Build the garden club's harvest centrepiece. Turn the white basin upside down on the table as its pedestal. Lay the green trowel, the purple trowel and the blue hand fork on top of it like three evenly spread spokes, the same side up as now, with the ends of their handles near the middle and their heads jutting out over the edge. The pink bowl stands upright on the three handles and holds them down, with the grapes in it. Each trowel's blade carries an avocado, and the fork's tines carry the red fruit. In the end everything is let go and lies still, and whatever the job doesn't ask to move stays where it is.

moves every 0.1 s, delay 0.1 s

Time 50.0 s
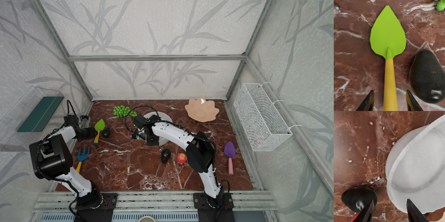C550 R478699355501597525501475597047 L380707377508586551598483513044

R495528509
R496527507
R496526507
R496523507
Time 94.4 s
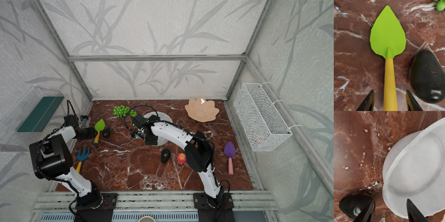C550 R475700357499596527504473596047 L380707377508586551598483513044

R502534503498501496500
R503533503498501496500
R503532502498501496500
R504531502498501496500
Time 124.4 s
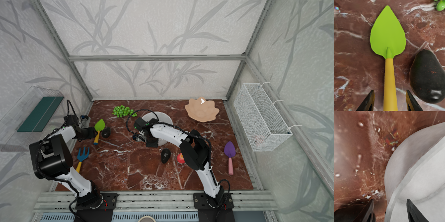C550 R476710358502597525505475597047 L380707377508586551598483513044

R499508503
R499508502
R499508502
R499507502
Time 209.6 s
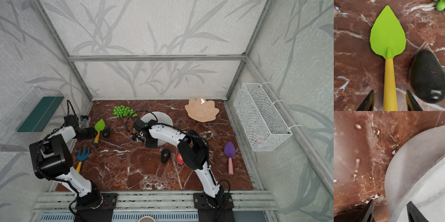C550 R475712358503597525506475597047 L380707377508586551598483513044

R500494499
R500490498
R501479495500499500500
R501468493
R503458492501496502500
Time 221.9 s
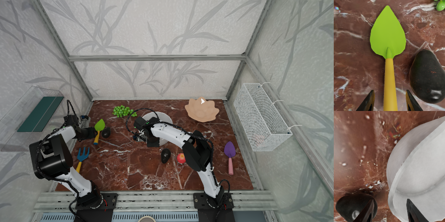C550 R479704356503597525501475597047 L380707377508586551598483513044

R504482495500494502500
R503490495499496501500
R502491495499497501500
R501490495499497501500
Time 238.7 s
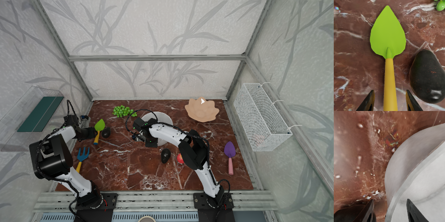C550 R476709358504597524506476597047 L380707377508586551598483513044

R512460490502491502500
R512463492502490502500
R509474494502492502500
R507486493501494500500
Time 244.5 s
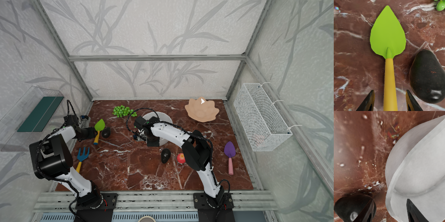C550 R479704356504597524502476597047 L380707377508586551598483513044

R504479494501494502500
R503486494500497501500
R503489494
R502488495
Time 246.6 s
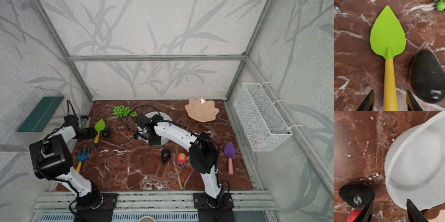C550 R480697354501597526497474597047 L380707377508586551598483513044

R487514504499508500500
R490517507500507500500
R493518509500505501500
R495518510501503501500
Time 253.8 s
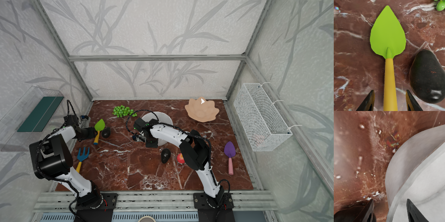C550 R476710358501597525505475597047 L380707377508586551598483513044

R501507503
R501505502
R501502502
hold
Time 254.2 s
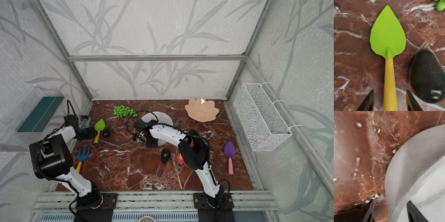C550 R476712358502597525505475597047 L380707377508586551598483513044

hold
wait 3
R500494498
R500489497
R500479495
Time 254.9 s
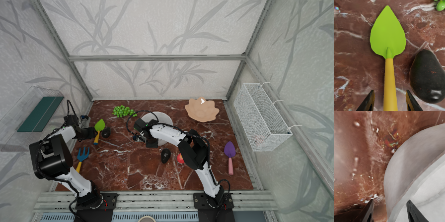C550 R476712358503597525505475597047 L380707377508586551598483513044

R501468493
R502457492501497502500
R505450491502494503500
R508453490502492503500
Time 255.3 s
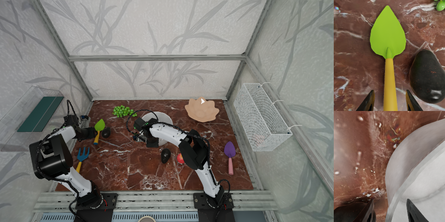C550 R478709357505597523504477597047 L380707377508586551598483513044

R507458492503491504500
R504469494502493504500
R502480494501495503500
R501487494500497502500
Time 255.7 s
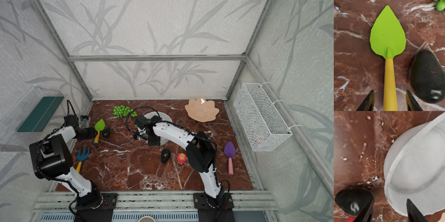C550 R480701356502597526497474597047 L380707377508586551598483513044

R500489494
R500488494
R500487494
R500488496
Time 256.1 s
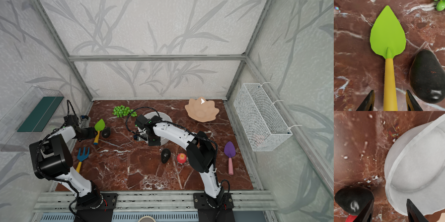C550 R480700355502597526496474597047 L380707377508586551598483513044

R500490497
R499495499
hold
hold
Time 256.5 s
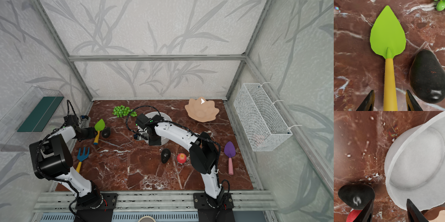C550 R480697355500596526496474596047 L380707377508586551598483513044

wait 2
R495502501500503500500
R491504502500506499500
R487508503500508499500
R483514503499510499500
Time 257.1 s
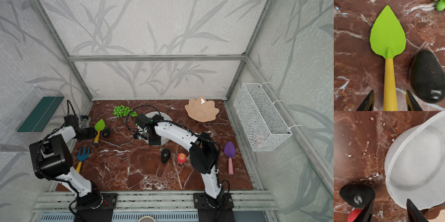C550 R480696355499596526498474596047 L380707377508586551598483513044

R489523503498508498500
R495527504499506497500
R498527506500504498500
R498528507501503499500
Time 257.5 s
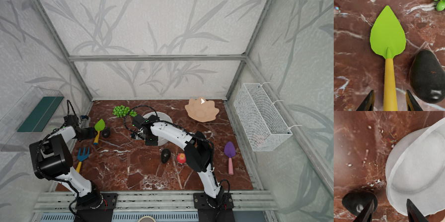C550 R476700355501597525504475597047 L380707377508586551598483513044

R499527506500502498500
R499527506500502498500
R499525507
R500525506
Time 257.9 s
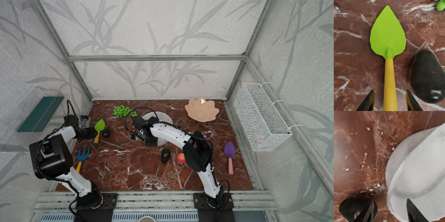C550 R475703356500597525504475597047 L380707377508586551598483513044

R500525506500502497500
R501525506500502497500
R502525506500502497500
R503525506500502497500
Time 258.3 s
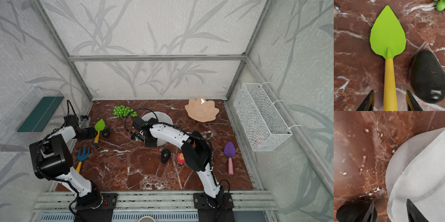C550 R475706356500597526504474597047 L380707377508586551598483513044

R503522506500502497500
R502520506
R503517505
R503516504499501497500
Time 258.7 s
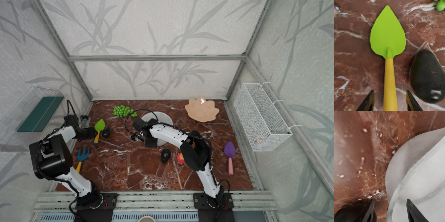C550 R475708357500597526505474597047 L380707377508586551598483513044

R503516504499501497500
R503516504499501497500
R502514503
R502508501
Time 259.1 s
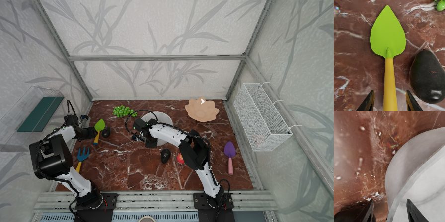C550 R475711358502597525505475597047 L380707377508586551598483513044

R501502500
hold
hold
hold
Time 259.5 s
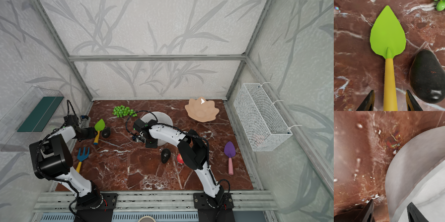C550 R476712358503597525505475597047 L380707377508586551598483513044

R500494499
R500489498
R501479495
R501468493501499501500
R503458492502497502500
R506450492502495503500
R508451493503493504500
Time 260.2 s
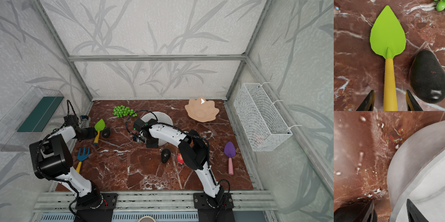C550 R478710356505597523504477597047 L380707377508586551598483513044

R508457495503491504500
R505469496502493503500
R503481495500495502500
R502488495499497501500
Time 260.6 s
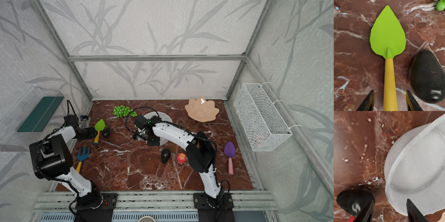C550 R479700355501597526498474597047 L380707377508586551598483513044

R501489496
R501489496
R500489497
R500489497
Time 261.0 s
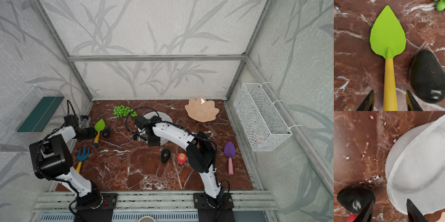C550 R480700355502597525497475597047 L380707377508586551598483513044

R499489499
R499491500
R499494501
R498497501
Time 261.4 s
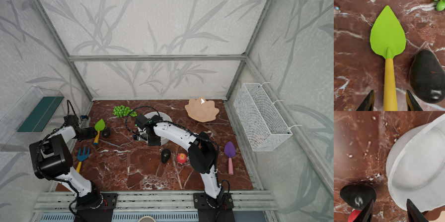C550 R480698354501597525496475597047 L380707377508586551598483513044

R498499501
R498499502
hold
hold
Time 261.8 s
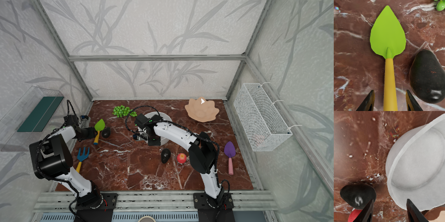C550 R480697354500597525496475597047 L380707377508586551598483513044

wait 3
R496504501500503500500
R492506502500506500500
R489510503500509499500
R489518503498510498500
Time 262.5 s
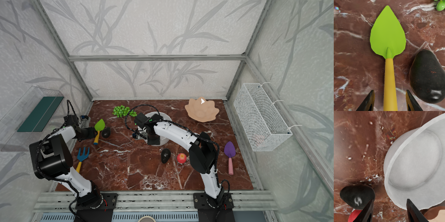C550 R478695355498596527499473596047 L380707377508586551598483513044

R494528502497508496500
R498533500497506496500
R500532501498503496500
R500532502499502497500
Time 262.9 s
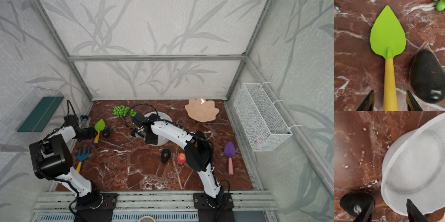C550 R476699357500597526506474596047 L380707377508586551598483513044

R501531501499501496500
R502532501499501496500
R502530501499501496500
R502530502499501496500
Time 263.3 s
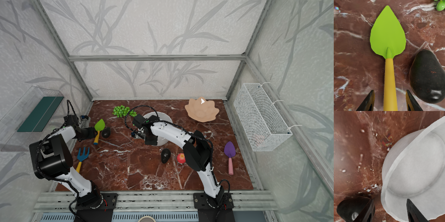C550 R475702358499596526507474596047 L380707377508586551598483513044

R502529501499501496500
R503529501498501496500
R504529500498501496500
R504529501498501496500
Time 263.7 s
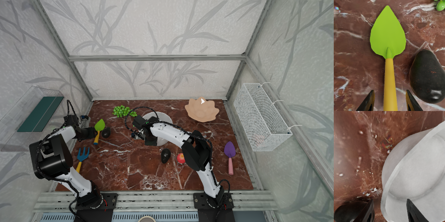C550 R474705358499596527507473596047 L380707377508586551598483513044

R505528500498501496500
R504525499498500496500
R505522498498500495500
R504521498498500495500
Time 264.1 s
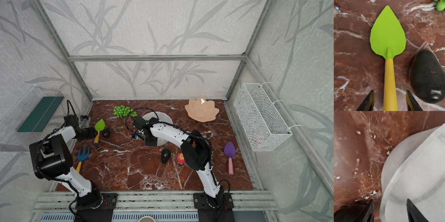C550 R474707359499596527507473596047 L380707377508586551598483513044

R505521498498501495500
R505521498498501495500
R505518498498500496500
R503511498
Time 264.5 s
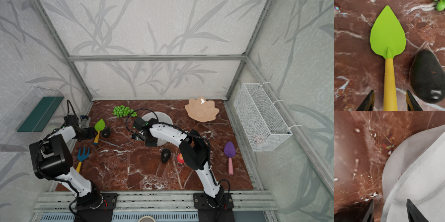C550 R475710359502597526507474596047 L380707377508586551598483513044

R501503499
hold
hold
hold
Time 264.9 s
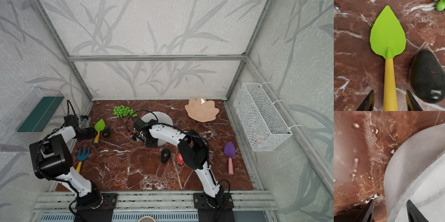C550 R476712359503597525506475597047 L380707377508586551598483513044

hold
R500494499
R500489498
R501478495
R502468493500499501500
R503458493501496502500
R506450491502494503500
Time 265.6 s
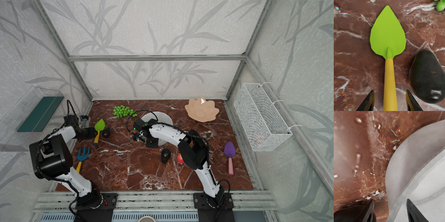C550 R477711357505597523506476597047 L380707377508586551598483513044

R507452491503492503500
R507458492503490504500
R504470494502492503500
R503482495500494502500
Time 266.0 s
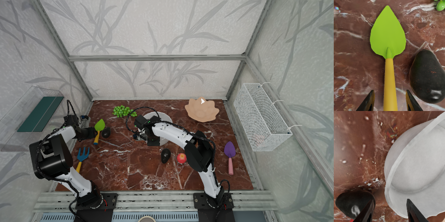C550 R479701356502597526500474597047 L380707377508586551598483513044

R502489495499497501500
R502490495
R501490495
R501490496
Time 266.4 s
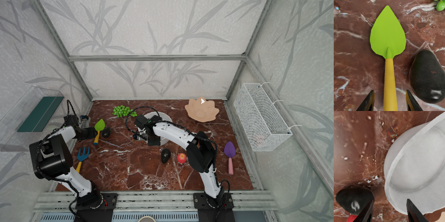C550 R480700356502597526498474597047 L380707377508586551598483513044

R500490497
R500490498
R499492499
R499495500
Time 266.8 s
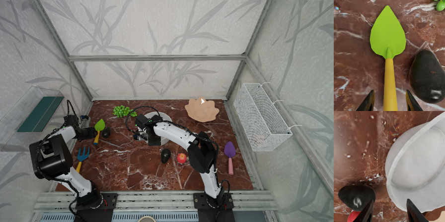C550 R480698355501597525497475597047 L380707377508586551598483513044

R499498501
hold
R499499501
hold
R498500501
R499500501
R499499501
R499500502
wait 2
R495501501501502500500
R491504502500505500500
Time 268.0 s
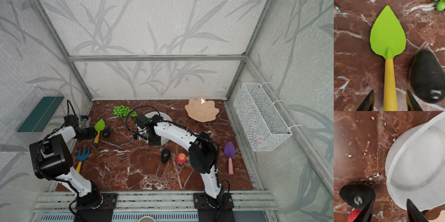C550 R480697355501597526497475597047 L380707377508586551598483513044

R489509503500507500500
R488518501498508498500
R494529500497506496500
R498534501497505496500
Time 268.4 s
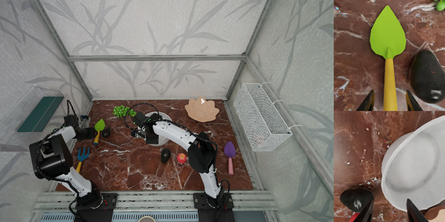C550 R476696356498596527502473596047 L380707377508586551598483513044

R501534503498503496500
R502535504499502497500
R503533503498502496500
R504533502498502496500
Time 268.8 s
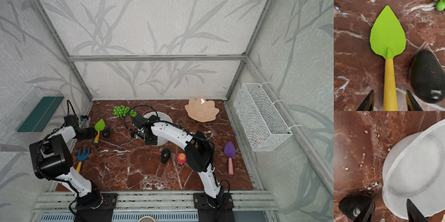C550 R475700357498596527504473596047 L380707377508586551598483513044

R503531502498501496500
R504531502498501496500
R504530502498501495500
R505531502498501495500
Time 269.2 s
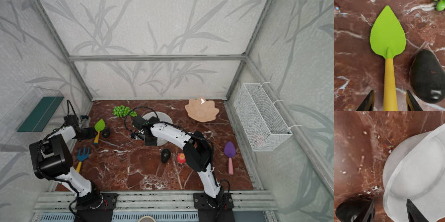C550 R474703357498596527504473596047 L380707377508586551598483513044

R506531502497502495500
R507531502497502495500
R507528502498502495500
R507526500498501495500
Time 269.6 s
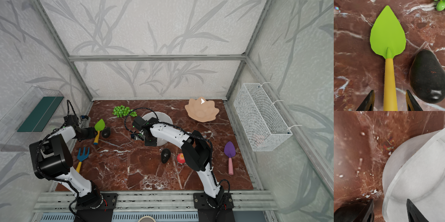C550 R474706358498596527504473596047 L380707377508586551598483513044

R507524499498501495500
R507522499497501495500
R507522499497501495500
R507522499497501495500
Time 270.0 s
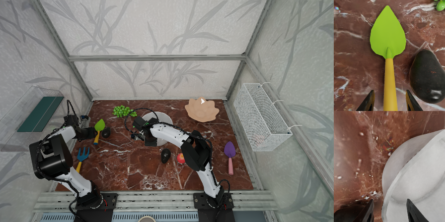C550 R474707358498596527505473596047 L380707377508586551598483513044

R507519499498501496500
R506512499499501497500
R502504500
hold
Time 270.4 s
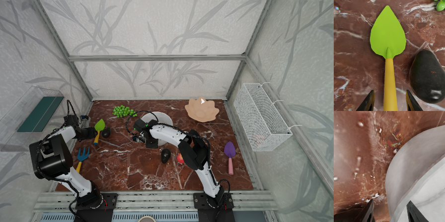C550 R476712358502597525504475597047 L380707377508586551598483513044

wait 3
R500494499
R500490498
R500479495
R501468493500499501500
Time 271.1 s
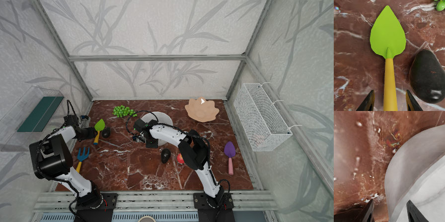C550 R476712358503597525504475597047 L380707377508586551598483513044

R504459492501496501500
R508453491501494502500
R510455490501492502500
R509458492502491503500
